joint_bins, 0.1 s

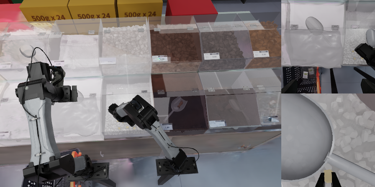R joints 45 140 82 -37 32 95, 334 -24 30, 32 -43 -84, -76 -65 5, 12. L joints 13 76 98 -83 5 11, 275 277 446, 49 2 -87, 2 -100 -1, 92. Camera -141 -38 1064, 55 -3 -84, -6 -100 -1

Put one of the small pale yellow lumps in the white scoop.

129 126 128 126 128 127 18 128 128 128 128 128 128 255
